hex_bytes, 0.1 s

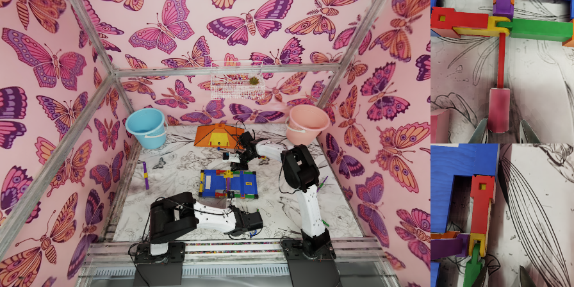R 79 853 516, -55 84 -3, -6 -1 100, 25. L 54 852 264, -4 85 52, 100 2 4, 28. Camera 872, -1 78 63, 100 2 0

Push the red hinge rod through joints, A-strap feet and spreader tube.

800800800800800800B8E800800800800800800B46
